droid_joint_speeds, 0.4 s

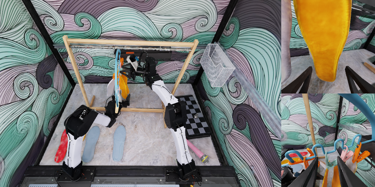R joints 21 133 128 7 -58 -2, 517 52 361, 20 98 2, 98 -20 5, 42. L joints -30 122 55 66 -13 -5, 494 62 142, 96 -29 -2, -29 -95 8, 79. Camera -129 -61 880, 65 0 -76, 0 -100 0

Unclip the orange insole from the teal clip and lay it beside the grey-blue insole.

[0.02, 0.04, 0.08, -0.03, 0.02, -0.01, 0.54, 0.01, 0.07, 0.13, -0.05, 0.01, 0.00, 0.14]
